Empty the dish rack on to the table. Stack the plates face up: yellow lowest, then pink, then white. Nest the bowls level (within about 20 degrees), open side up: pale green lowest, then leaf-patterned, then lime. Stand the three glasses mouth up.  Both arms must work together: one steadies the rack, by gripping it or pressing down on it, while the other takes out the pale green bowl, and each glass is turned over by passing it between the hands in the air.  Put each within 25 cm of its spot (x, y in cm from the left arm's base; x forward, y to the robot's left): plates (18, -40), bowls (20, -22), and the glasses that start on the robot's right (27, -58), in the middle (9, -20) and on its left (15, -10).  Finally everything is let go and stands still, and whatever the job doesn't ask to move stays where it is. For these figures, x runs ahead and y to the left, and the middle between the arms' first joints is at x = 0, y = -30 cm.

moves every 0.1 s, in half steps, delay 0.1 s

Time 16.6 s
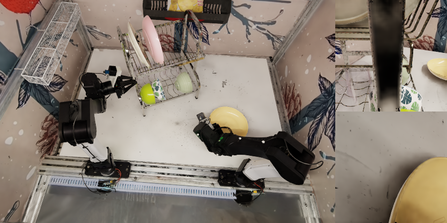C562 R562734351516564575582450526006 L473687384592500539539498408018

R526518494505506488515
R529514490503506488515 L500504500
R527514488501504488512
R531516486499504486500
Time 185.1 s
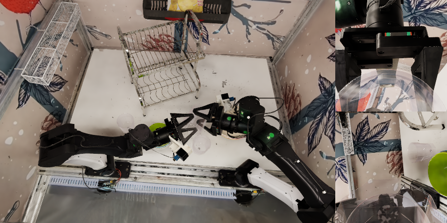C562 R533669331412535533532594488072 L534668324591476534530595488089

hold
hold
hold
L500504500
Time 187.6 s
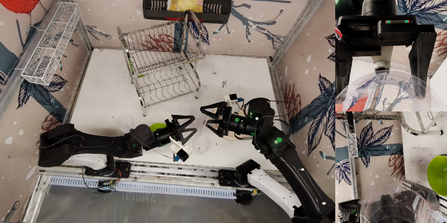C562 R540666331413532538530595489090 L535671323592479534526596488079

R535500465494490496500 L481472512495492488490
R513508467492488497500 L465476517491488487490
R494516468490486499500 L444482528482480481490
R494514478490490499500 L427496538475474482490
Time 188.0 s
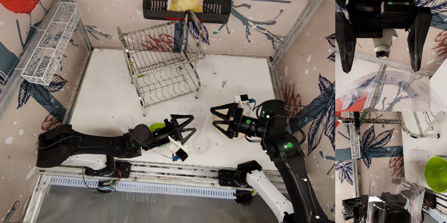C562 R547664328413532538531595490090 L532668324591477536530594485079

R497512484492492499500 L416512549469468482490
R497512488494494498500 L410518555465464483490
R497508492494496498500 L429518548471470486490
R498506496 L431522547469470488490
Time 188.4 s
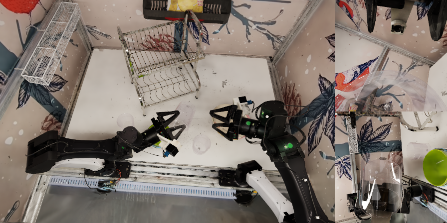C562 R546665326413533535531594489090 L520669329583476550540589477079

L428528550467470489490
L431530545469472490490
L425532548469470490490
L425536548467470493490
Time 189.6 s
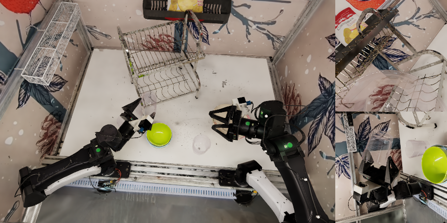C562 R546666326412534534532594488090 L486678348551493585567566465079

L440518529465478487490
L452504522473484486490
L442502527473480484490
L440506527469480484490
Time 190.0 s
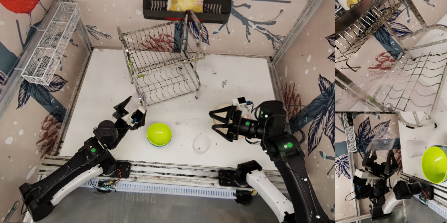C562 R546666326412534534532594488090 L478682352543503590573558464079

L428512532465476483490
L426512532462474481490
L434520531460478481490
L442526531458480481490
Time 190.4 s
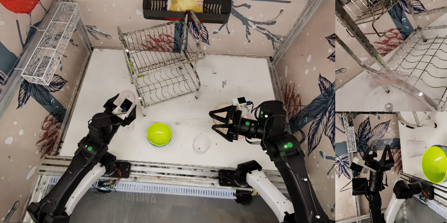C562 R546666326412534534532594488090 L463686359525520595584544469079

L444528526458480479490
L444528524460480479490
L441526521462480479490
L437528517464480481490
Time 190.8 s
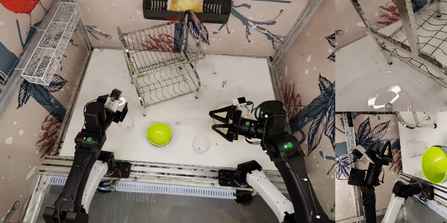C562 R546666326413534534532594487090 L453693363514539591591530473079

L439532511465480483490
L438534505465482483490
L462520501477490488490
L461524495477490490490
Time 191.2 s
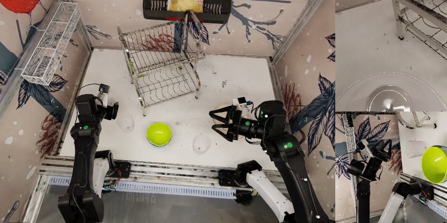C562 R546666326413534534532594487090 L439701365505558581598515484079

L457532491473490490490
L463522493479492492490
L455528489477490492490
L457542483471490492490
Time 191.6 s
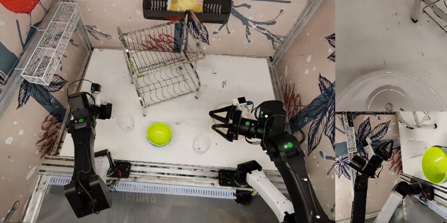C562 R546666326412534534532594488090 L433706364502566575599508490079

L467530485477494494490
L469536486480496496490
L473544484484498495490
L479558488488500495490
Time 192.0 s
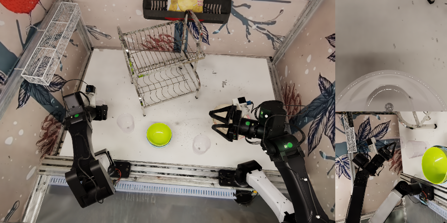C562 R546665326412534534532594488090 L427712362500574567600503497079

L491568491492504497490
L506568494496508498490
L508560495498508500490
L504542500500506502490
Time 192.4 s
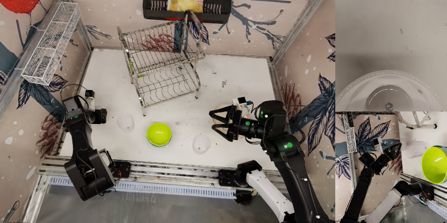C562 R546665326412534534532594488090 L425723360500578563600501499079

L502532504502506502490
L502526502
L504526500
L506520498498506500514
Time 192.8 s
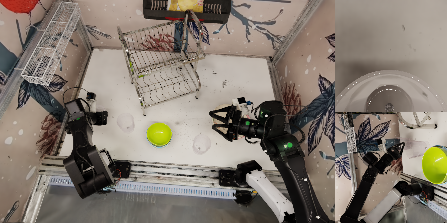C562 R546665326412534534532594488090 L424726361500577564600502499079

L506516496496506500512
L508516493496506498511
L509522485492504497500
L511526481488504495500
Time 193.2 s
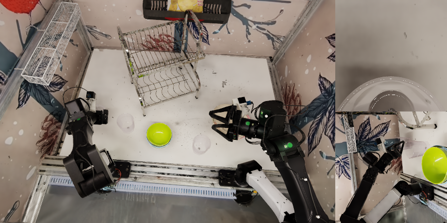C562 R546665326412534534532594488090 L423724363499574568600503498089

L512530479486504495500
L510518471486504495500
L509504467488502495500
L507478461492500497500
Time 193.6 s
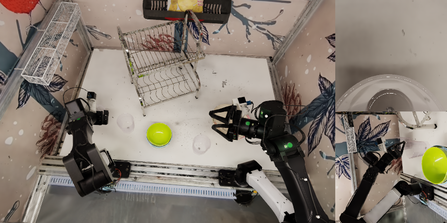C562 R546665326412534534532594488090 L424726362500576565600503496089

L505458465
L504456472
L504462476494502496500
L508476473492502495500
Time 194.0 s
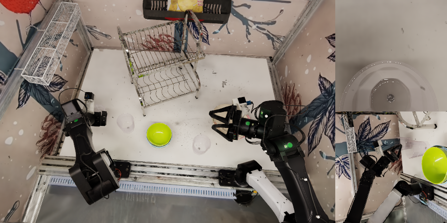C562 R546665326412534534532594488090 L424719358499575566600504497089

L508478475492502495500
L506478479494502496500
L507478481
L505480484
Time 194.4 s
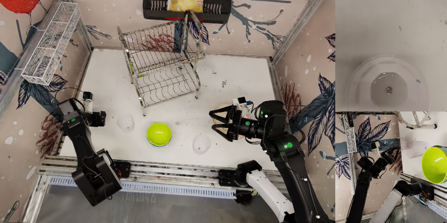C562 R546665326412534534532594488090 L424716356500577564600503496089

L505480484
L505478486
L505480488
L505486490
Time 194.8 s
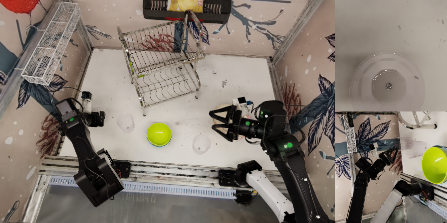C562 R546665326412534534532594488090 L424713354501577564600502496089

L505492492
L503494492
L504494494
L502494496
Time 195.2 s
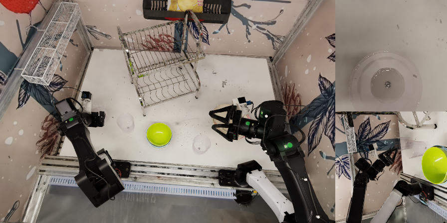C562 R546665326412534534532594488090 L424713354501577563600502496089

L502494498
L502496498
hold
hold
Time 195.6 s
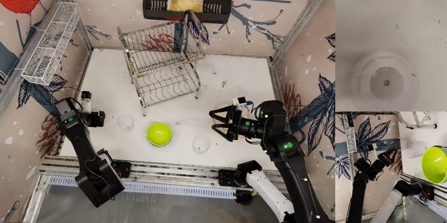C562 R546665326412534534532594488090 L425713353502578563600501496089

hold
hold
hold
hold
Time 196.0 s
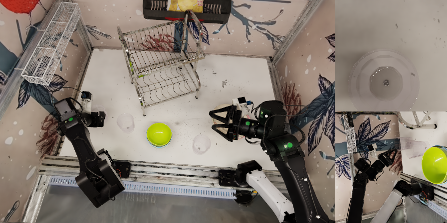C562 R546665326412534534532594488090 L425713353502578563600501496090

hold
hold
hold
hold
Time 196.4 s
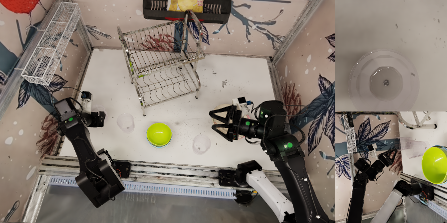C562 R546665326412534534532594488090 L425713353502578563600501496090

hold
hold
hold
hold
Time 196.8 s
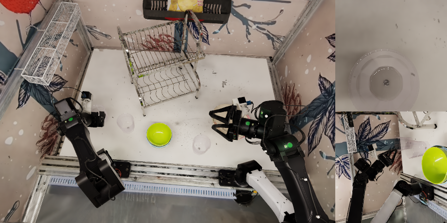C562 R546665326412534534532594488090 L425713353502578563600501496090

hold
hold
hold
hold
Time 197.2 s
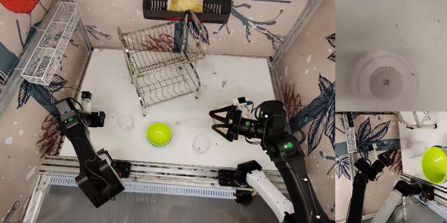C562 R546665326412534534532594488090 L425713353502578563600501496090

done
